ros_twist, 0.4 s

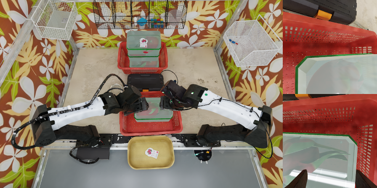R 156 -102 155, 29 24 -93, 3 -97 -24, 68. L 149 42 141, 29 -48 -83, 3 -86 51, 91. Camera -185 27 887, 49 1 -87, 0 -100 -1

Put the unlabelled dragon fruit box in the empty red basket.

right_twist: {linear: {x: 0.000, y: 0.001, z: -0.101}, angular: {x: 0.02, y: -0.01, z: -0.01}}
right_gripper: {position: 0.068}
left_twist: {linear: {x: 0.001, y: -0.002, z: -0.100}, angular: {x: -0.02, y: -0.01, z: 0.00}}
left_gripper: {position: 0.091}
